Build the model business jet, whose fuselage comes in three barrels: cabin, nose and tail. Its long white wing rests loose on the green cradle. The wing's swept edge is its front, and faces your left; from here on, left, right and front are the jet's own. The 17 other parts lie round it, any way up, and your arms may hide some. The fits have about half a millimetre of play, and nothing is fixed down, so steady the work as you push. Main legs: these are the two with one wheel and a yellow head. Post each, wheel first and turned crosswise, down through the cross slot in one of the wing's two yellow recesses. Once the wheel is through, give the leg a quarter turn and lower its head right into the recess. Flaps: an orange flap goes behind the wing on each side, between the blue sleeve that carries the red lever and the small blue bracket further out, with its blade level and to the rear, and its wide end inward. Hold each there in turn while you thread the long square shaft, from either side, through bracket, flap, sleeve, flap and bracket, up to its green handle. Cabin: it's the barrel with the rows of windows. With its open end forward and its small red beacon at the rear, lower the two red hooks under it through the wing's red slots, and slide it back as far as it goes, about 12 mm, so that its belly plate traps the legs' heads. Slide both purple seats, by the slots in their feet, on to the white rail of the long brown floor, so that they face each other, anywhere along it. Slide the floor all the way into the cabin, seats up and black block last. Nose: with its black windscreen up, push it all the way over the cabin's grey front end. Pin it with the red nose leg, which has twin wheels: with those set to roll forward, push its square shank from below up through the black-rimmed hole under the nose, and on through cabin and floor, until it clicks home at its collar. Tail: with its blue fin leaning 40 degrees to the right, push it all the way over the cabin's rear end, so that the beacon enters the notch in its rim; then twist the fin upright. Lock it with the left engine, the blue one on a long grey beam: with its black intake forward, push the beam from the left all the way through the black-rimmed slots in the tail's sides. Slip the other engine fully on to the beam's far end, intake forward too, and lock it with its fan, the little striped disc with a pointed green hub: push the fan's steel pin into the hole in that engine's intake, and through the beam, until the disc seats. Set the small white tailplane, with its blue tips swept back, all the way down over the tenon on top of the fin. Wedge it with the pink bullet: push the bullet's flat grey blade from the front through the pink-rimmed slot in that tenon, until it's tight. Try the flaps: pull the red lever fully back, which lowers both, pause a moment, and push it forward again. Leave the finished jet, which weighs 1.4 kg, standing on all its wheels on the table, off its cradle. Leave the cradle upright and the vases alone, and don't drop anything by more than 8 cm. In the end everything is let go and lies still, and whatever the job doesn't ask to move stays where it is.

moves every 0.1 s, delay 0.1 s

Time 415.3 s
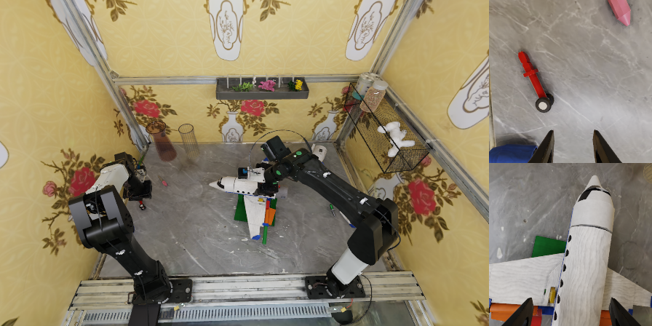C550 R512661352452585520498476597070 L392694358497599510597500523036

L489503496487488495500
L488504498488488495500
L488506497487488495500
L487506497487488495500
L487506497487488495500
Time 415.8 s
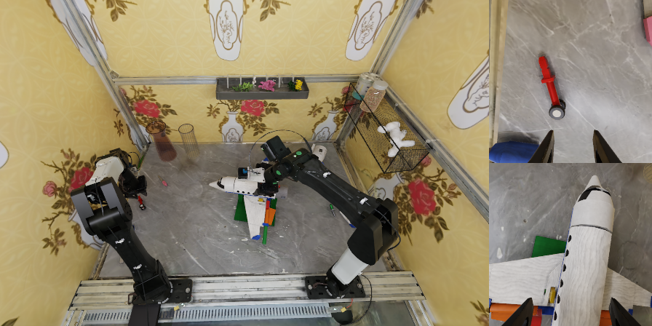C550 R512661352452585520498476597070 L386695362501600502593499538036

L489505496488489495500
L492505494488490495500
L494504492489492495500
L498504491490495496500
L499504491490495496500
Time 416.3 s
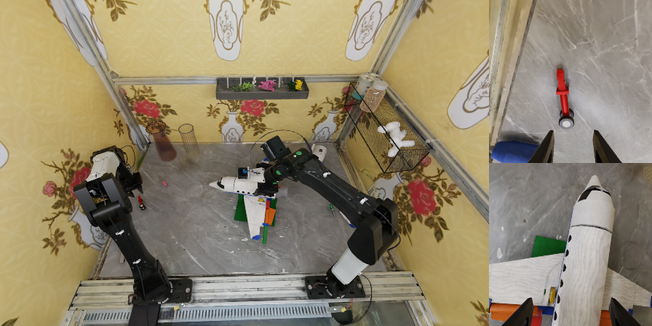C550 R512661352452585520498476597070 L381696364504600496587498548036

L498503492491495496500
L496504494491494496500
L495505493490494495500
L498505491491496496500
L501504490492498496500
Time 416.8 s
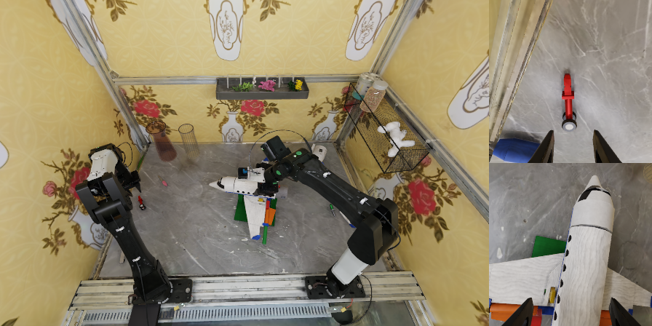C550 R512661352452585520498476597070 L378696366506600492584499554036

L505503488493499496500
L504502490494500497500
L503503491494500497500
L503503491494500498500
L502503492495500498500
